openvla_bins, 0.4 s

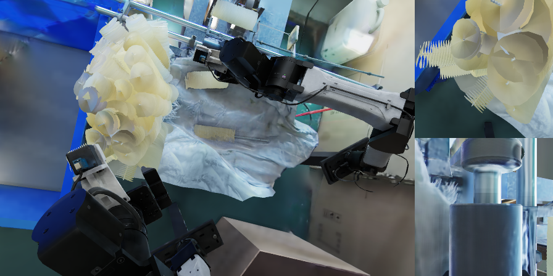R 35 -236 683, -43 -57 70, 31 -82 -47, 44. L -152 81 424, -36 -36 86, 89 -42 20, 95. Camera 754, 20 -5 -98

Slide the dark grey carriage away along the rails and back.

159 137 134 128 128 128 103 128 128 128 128 128 128 255
